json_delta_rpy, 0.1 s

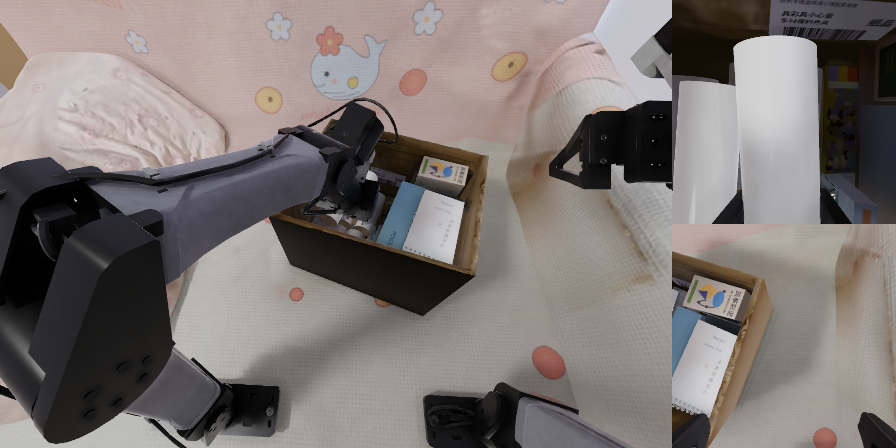R 270 -266 327, 49 0 -87, 0 -100 0, 92. L 356 -2 100, 33 -25 -91, -32 -94 15, 39. Camera 50 19 565, 49 4 -87, 5 -100 -1

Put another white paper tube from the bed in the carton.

{"left": {"position": {"x": -0.5, "y": 0.0, "z": -1.6}, "grip": 0.38}}
